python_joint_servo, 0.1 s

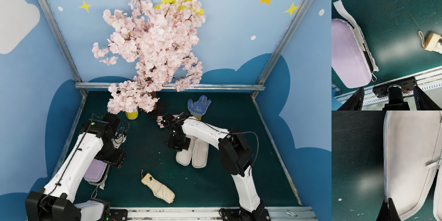R joints 47 124 99 -66 1 61, 304 -28 43, -1 -4 -100, -32 -95 4, 2. L joints -11 73 67 -84 -1 11, 188 267 162, -1 0 -100, -37 -93 0, 71. Camera -122 67 891, 63 -3 -78, -1 -100 3
right.servo_j([0.826, 2.169, 1.736, -1.148, 0.020, 1.069])
right.gripper.move(0.002)
left.servo_j([-0.192, 1.278, 1.178, -1.463, -0.014, 0.192])
left.gripper.move(0.071)

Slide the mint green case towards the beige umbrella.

right.servo_j([0.901, 2.257, 1.873, -1.191, -0.005, 1.255])
right.gripper.move(0.000)
left.gripper.move(0.070)
